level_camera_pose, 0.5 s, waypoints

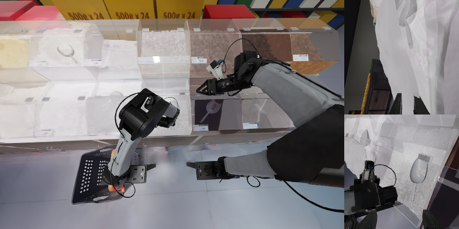R 150 383 314, -69 67 28, 71 56 42, 56. L -190 541 241, -92 24 29, 33 90 29, 14. Camera 570, 1 90 43, 100 -1 0
R538596329431567528571556542056 L453635310408524529533590529014

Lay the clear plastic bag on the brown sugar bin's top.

R538596329431567528572555543057 L453634311408525530534589530009
